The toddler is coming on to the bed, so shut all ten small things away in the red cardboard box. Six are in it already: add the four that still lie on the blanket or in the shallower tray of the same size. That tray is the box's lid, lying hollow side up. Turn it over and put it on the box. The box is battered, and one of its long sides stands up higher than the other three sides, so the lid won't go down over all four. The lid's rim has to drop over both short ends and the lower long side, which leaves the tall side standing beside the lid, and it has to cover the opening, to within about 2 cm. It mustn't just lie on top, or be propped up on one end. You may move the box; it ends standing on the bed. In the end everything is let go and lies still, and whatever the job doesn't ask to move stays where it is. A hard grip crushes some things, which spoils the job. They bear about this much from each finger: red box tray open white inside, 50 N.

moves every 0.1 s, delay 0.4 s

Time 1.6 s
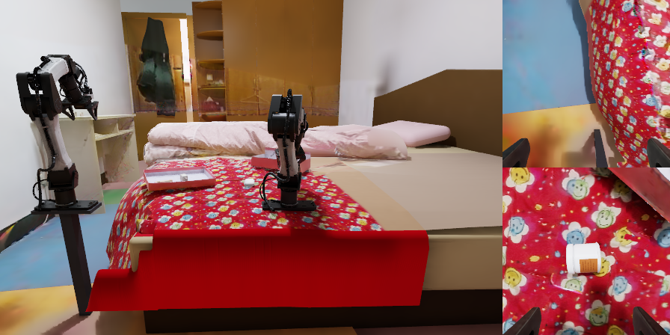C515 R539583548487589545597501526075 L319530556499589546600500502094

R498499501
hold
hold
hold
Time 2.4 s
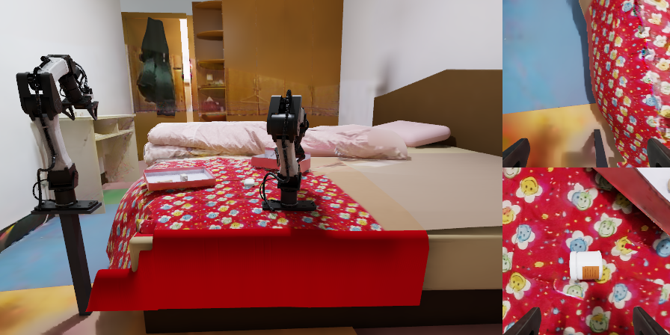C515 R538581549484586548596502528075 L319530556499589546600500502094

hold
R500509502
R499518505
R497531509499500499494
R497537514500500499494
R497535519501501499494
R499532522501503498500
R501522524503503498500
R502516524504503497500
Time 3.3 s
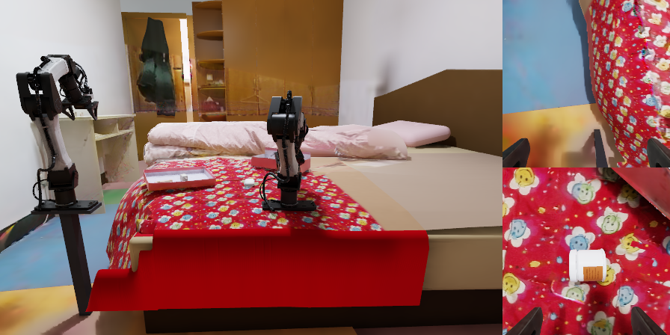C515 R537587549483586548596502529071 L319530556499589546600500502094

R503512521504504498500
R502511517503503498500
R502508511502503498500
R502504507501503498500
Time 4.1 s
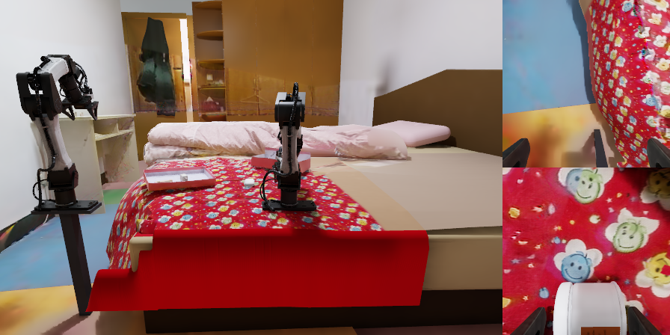C515 R535602557482586547595503530067 L319530556499589546600500502094

R501504500498502499488
R501502500499501499488
R501500500500501499488
R501499501500501500488
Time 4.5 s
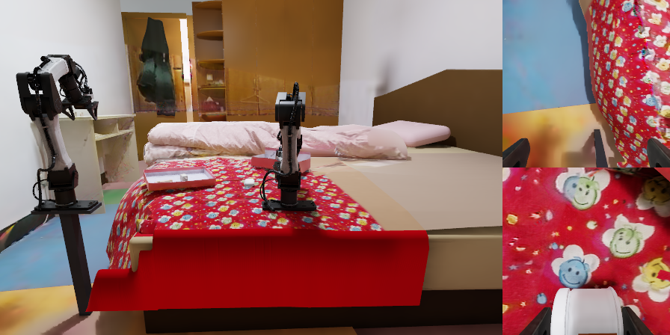C515 R535602558484586549596502529054 L319530556499589546600500502094

R501499501500500500494
R500489502500500500494
R501479504500500500494
R501460508501500500504
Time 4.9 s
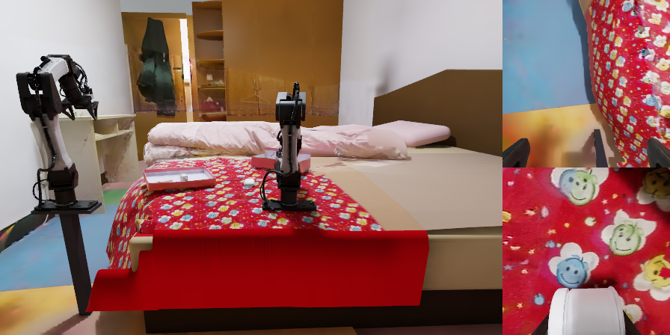C515 R536603557485587547596502528043 L319530556499589546600500502094

R501442513
R505435524503506500500
R508438530503511501500
R514448541503517502500
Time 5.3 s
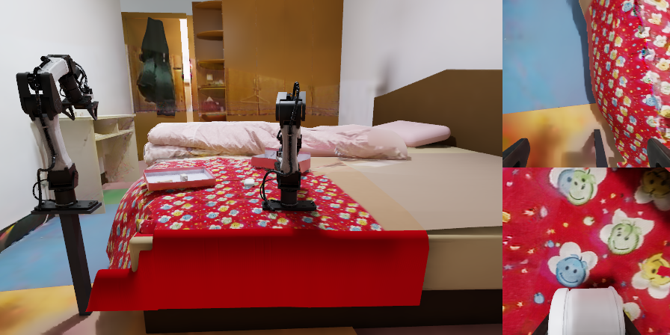C515 R536601558485587547596502527043 L319530556499589546600500502094

R520456550503523503500
R521461552504524503500
R521461551506524503500
R518466540507520502500
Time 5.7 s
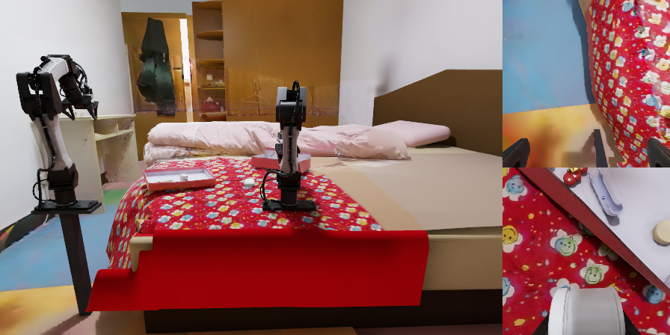C515 R538580569489582556598498522043 L319530556499589546600500502094

R515472532506517501500
R510482519504511501500
R506486512503506500500
R504489506502503500500
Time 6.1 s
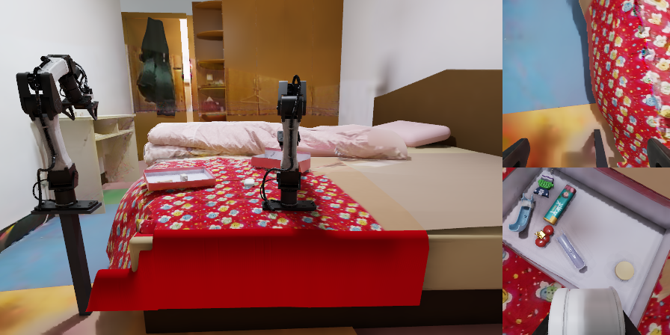C515 R545569586500580560600500501043 L319530556499589546600500502094

R502490505
R502490505
R502490505
R501492504
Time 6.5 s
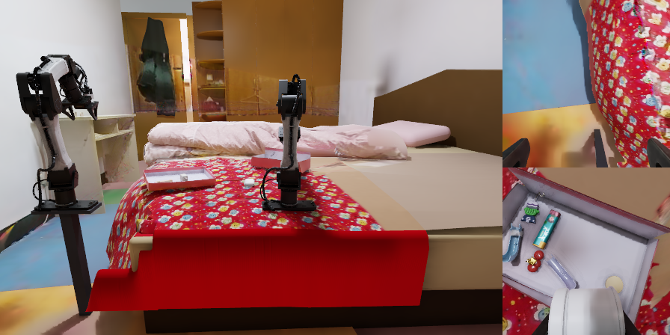C515 R547566591505578562599501490043 L319530556499589546600500502094

R501496502
hold
R500502498
R500502498
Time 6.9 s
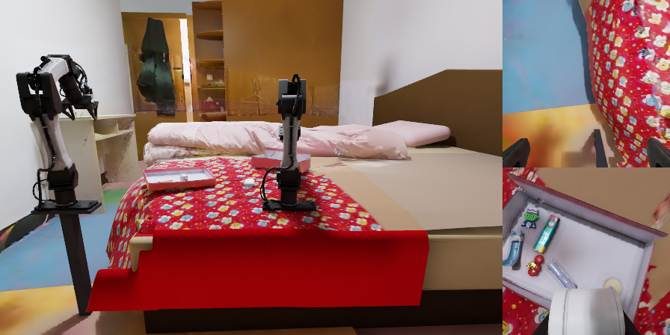C515 R548563592506577563599501489043 L319530556499589546600500502094

hold
hold
hold
R503503503499502500500
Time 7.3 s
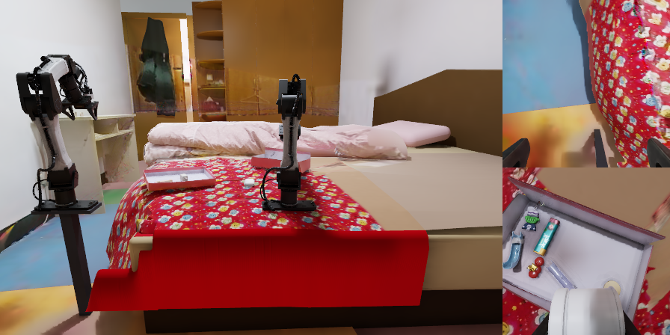C515 R548563593506577563599501489043 L319530556499589546600500502094

R506507505497505501500
R512513511494509502500
R517518515492513503500
R523524520489518504500
R528529521487522504500
R531532520486524504500
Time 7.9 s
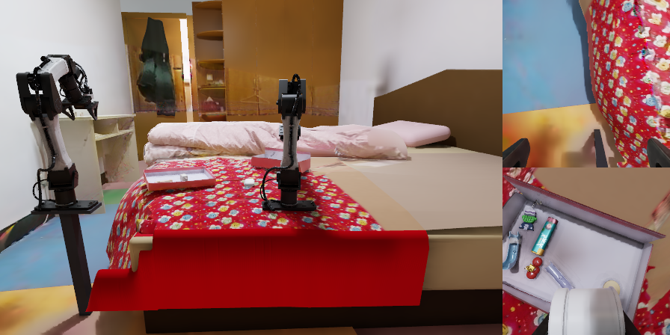C515 R549564594507578562599501487043 L319530556499589546600500502094

R532533516486524504500
R526535509488520503500
R522537505490516503500
R515536498493511502500
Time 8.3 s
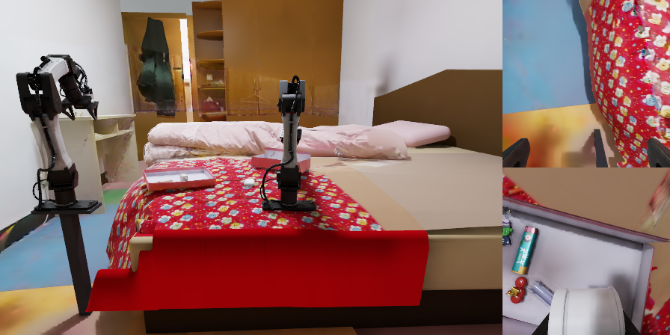C515 R554572602513585551596502472043 L319530556499589546600500502094

R512533498496507501500
R509527498498504500500
R508527499499503499500
R508524498
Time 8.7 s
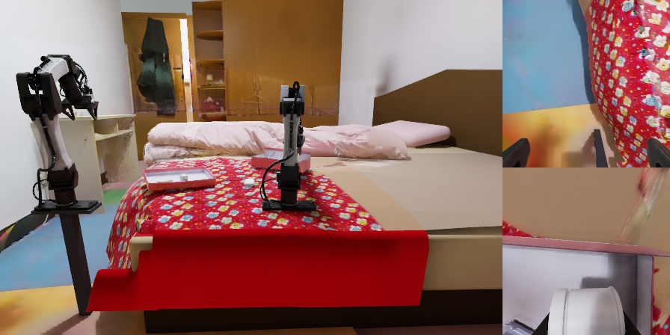C515 R561583608518590539590502456043 L319530556499589546600500502094

R507520497
R507514497499502500514
R506511496499502500512
R506512495499502500508
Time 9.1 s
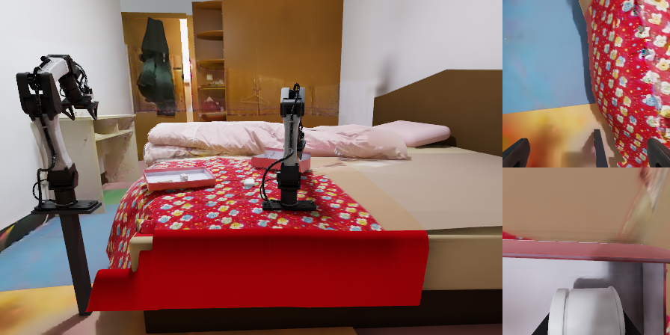C515 R562589608518591537588501453043 L319530556499589546600500502094

R506512494
R505511494
R503506497
R501494498
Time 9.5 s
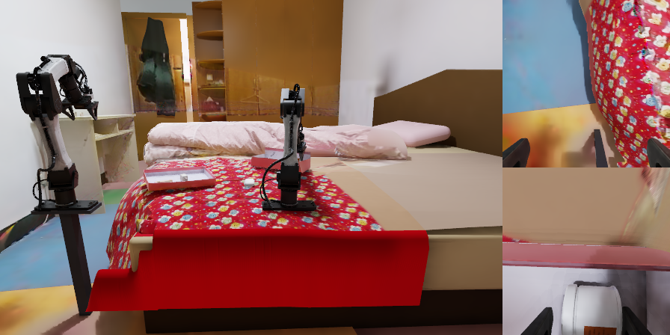C515 R562590609519591537588501453055 L319530556499589546600500502094

R499483498
R497468496
R496453494
R493436490
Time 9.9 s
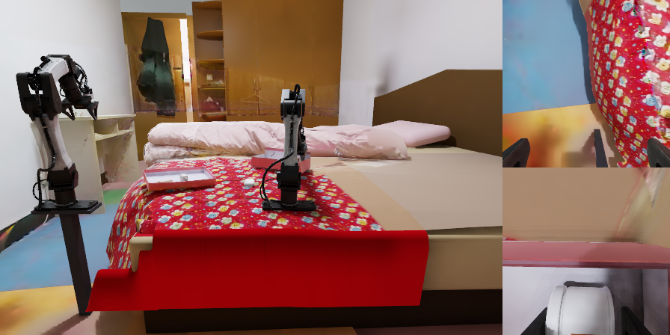C515 R564592607519591536587501451055 L319530556499589546600500502094

R490425484
R474434464501495499500
R458447447502491499500
R443474433501487499506
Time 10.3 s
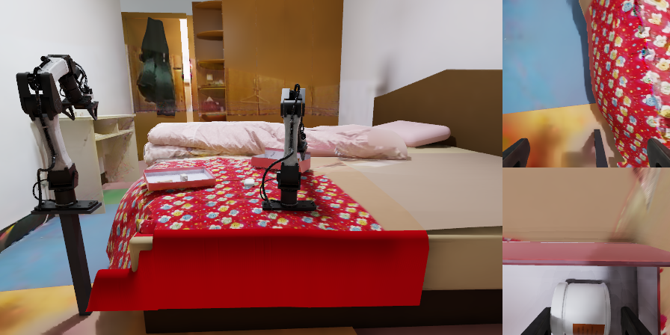C515 R564589607519592535587501451055 L319530556499589546600500502094

R438494430500485500506
R441506435501485500507
R444506443504486499500
R445503448507486499505
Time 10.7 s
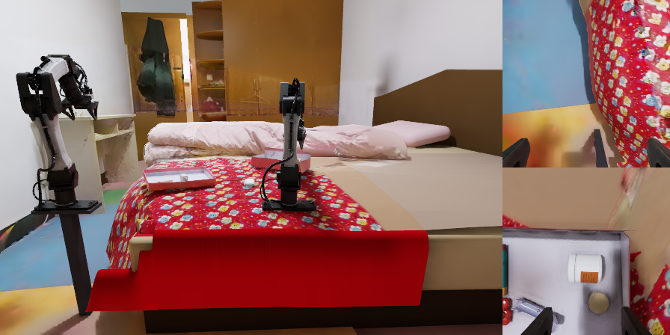C515 R558572599519590539589501454056 L319530556499589546600500502094

R445501449508487500500
R447502449508488500505
R448504448508489500500
R449506447507490501505
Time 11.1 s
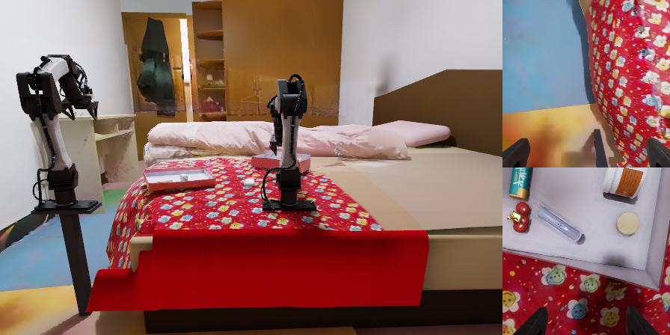C515 R540576578513592537595499468064 L319530556499589546600500502094

R452507446506491501500
R460506452505494501505
R468506456504496500500
R482505466503500499500
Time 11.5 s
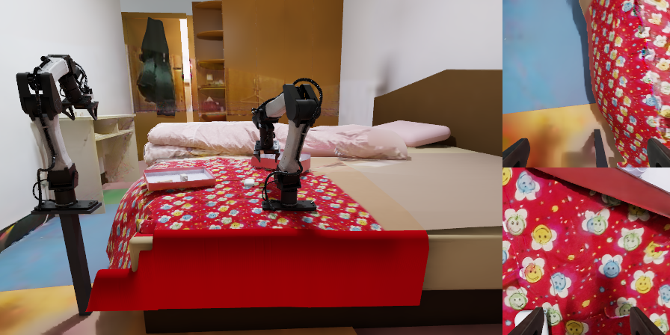C515 R518580558505590544599500489070 L319530556499589546600500502094

R492503474503501498500
R503501485502503498500
R508500491501503497500
R510500494500503496500
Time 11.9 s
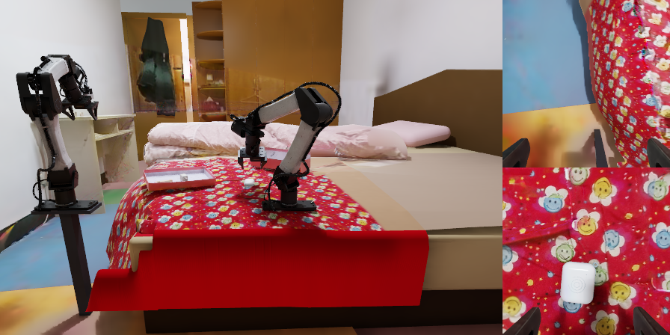C515 R500583543497587549600502504075 L319530556499589546600500502094

R510500494499501496500
R509500494499500496500
R509500494499499496500
R507499495499499497500
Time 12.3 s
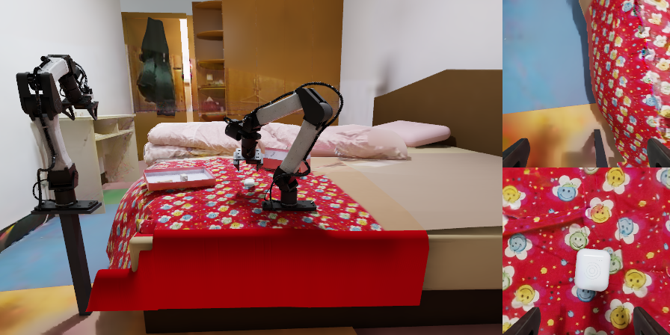C515 R497584540496586551600503502075 L319530556499589546600500502094

R505498496
R503498498
R501498499
hold
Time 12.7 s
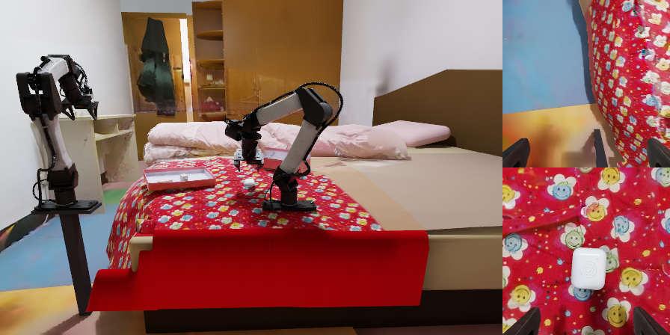C515 R498584539498586551600502501075 L319530556499589546600500502094

hold
hold
R498507503503501499500
R497515506505502498500
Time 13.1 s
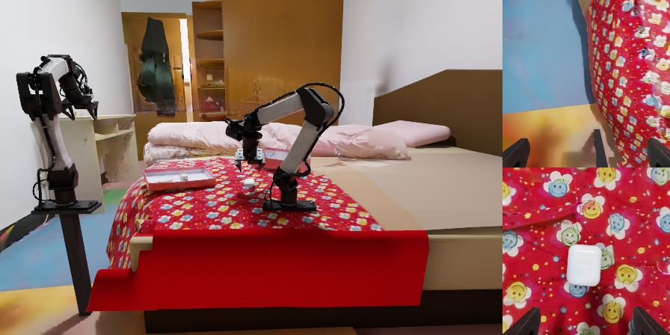C515 R499584538499586550600501502075 L319530556499589546600500502094

R497526509506504497494
R494531516508505498494
R492528521507505501494
R491524524507503503500
R490517525506502505500
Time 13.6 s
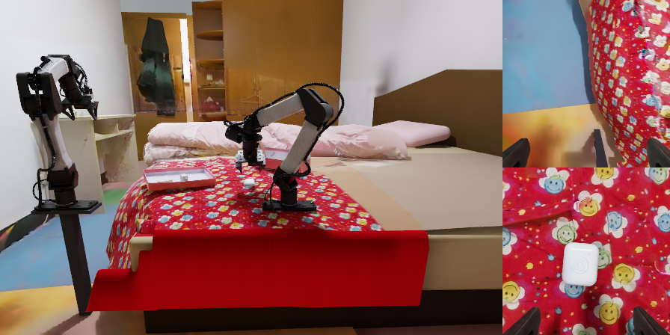C515 R500585538501586551600498502075 L319530556499589546600500502094

R492514523505501505500
R492511520504500504500
R492510517503500503500
R493507513502499502500
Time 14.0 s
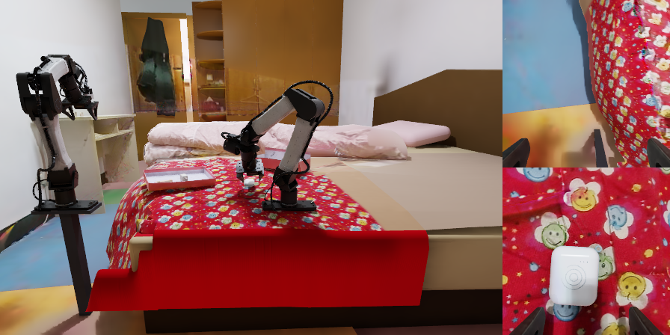C515 R501597541507584554600492499068 L319530556499589546600500502094

R495505509
R496503507501499502494
R497503506501500502494
R497503505501500502488
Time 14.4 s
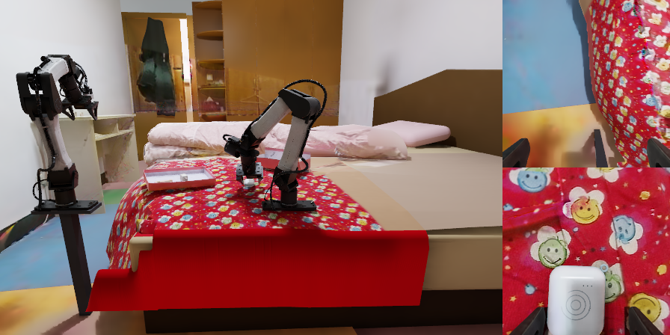C515 R500600545506583556600494497068 L319530556499589546600500502094

R498503505500500502488
R498503504500500501488
R498503502499500501488
R498502500499499501488
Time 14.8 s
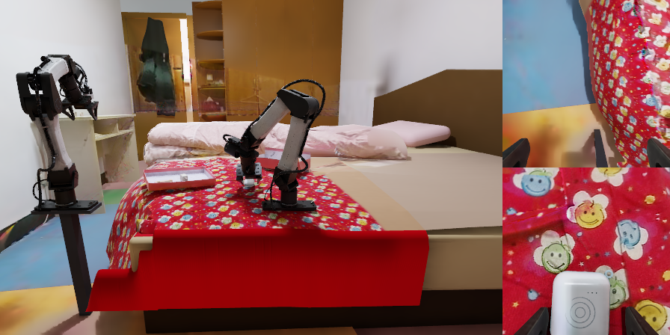C515 R499600546505582557600495498061 L319530556499589546600500502094

R498501499499500501488
R499501499499500500494
R499501499499500500494
R499501499499500501494
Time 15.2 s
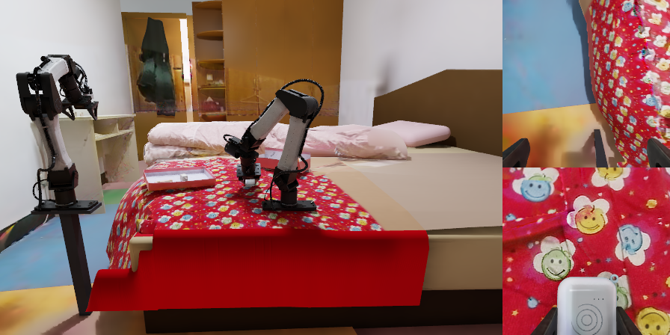C515 R499601548505582557600495497045 L319530556499589546600500502094

R499501499499500501504
hold
hold
hold
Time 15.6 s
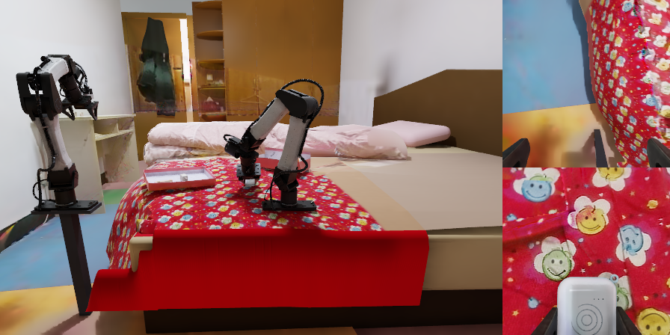C515 R499601548505582557600496498044 L319530556499589546600500502094

hold
R500492500
R501483501
R503465505
R505448508
R514437520503502500500
R526439526503503498500
R542452535502506496500
R550461540501506495500
R551464546502505496500
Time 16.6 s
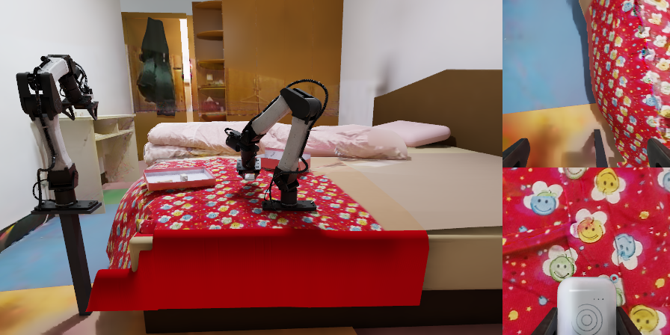C515 R499593550503583556600499496044 L319530556499589546600500502094

R548463549503504497500
R544464552503503498500
R542465554504503498500
R537466550504502499500
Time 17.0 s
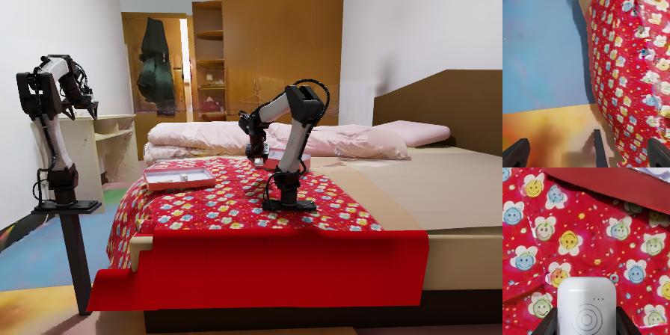C515 R513579562509582557599500484044 L319530556499589546600500502094

R532467546505502499500
R523471536505501499500
R517475528505500499500
R508480517504499499500
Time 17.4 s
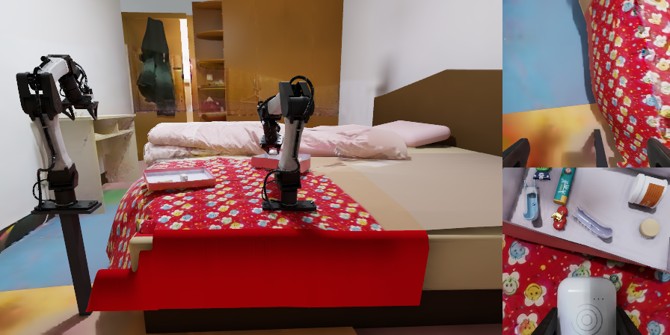C515 R530572578516582555596500473044 L319530556499589546600500502094

R503483510504499499500
R500485506504499498500
R501486505503499498500
R501486505503499498500
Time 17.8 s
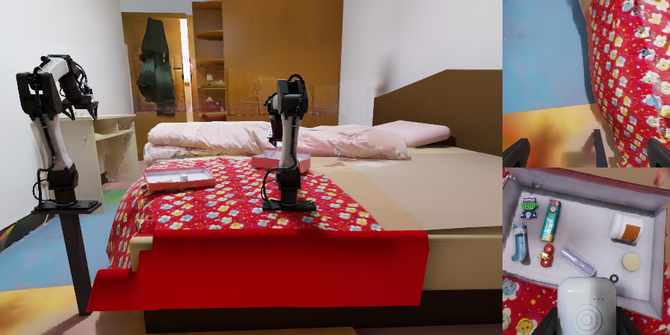C515 R538567588517581555595501470044 L319530556499589546600500502094

R501486505504500498500
R501488504503500499500
R501492502
R501494501
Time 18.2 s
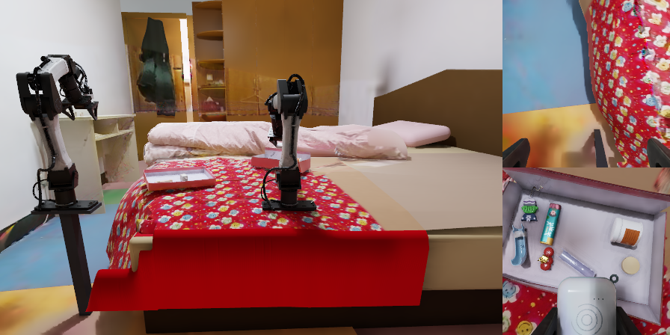C515 R539567589517581556595501470044 L319530556499589546600500502094

R501496500
R501499499
R501499499
R501498499
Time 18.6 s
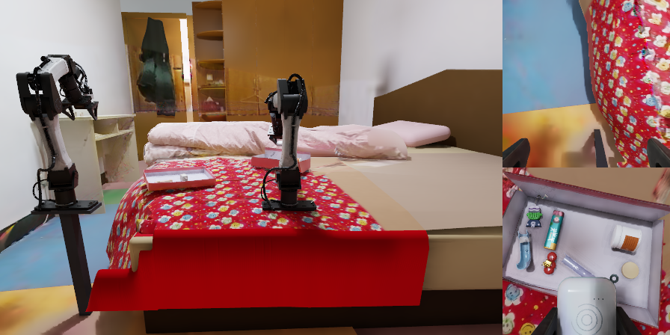C515 R539564591516580558596501471044 L319530556499589546600500502094

R501498499
R501498500
R501498500
hold
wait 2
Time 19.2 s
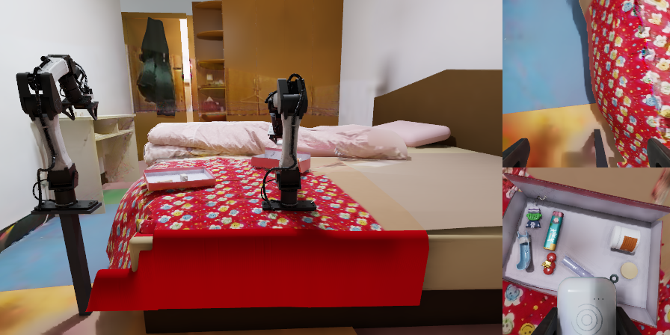C515 R539564591517580558596501471044 L319530556499589546600500502094

R503503506500502500500
R505508512499503500500
R509517525497506501500
R514528535495508502500
R519537542493511503500
R520538545494513504500
R519536546496513504500
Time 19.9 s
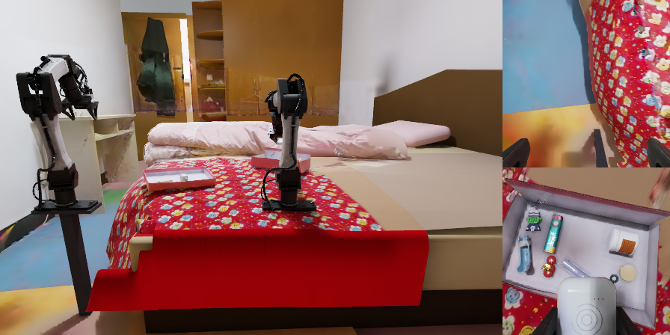C515 R539563591518579558595500470044 L319530556499589546600500502094

R519537544496513504500
R516540532496511504500
R513543523497509503500
R509543511497507502500
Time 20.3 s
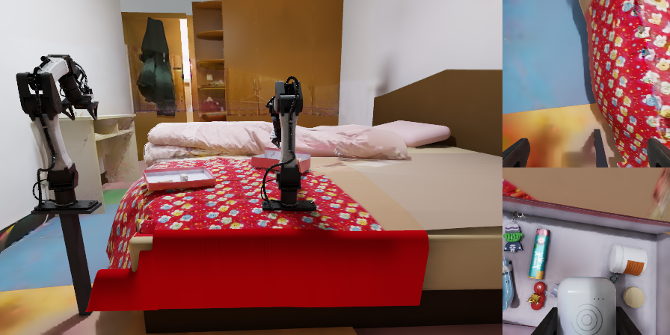C515 R544572603521584550593499463044 L319530556499589546600500502094

R506538510500505502500
R506534509501504502500
R506534506501503501500
R505533501499503501500
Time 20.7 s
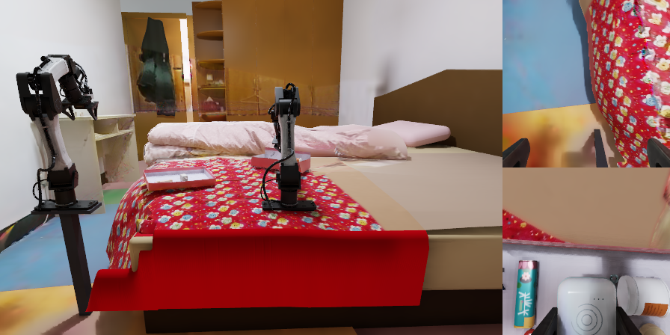C515 R549583614523587544589499455044 L319530556499589546600500502094

R504530498498503501500
R503525498498503501514
R503522498498503501508
R503523497497503501500
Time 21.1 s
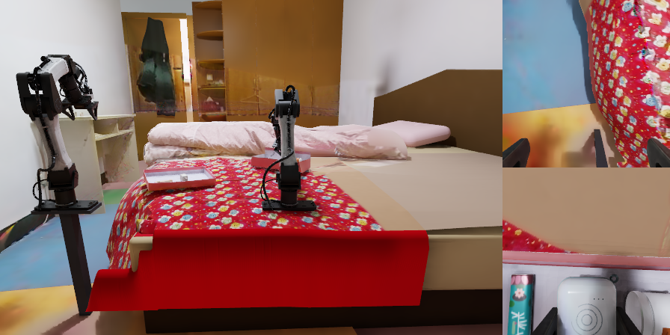C515 R550587618524586546589500454044 L319530556499589546600500502094

R503524496496503502500
R503522495496502501500
R502516495497501501500
R501506497
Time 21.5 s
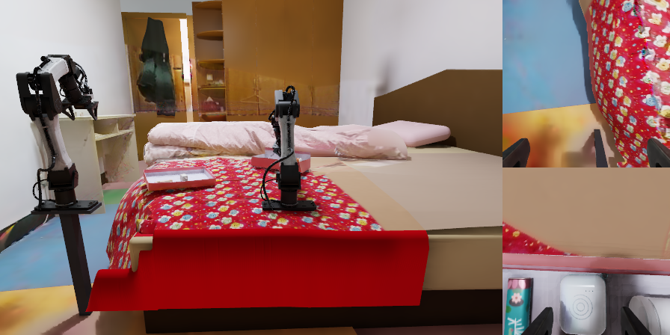C515 R550588618524585547588501453054 L319530556499589546600500502094

R500491498
R498480498
R497466496
R496452493
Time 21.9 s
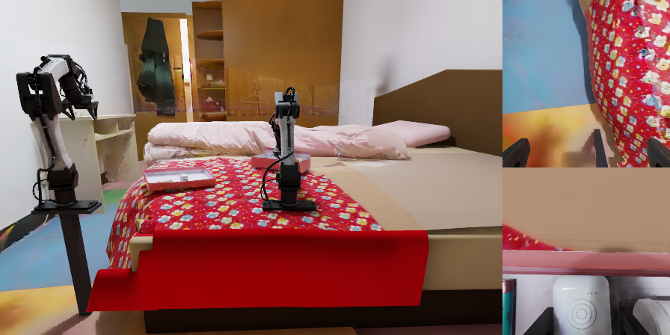C515 R550594617524587544588500452053 L319530556499589546600500502094

R493434490
R490421485
R471423473503493501500
R454432461503486501500
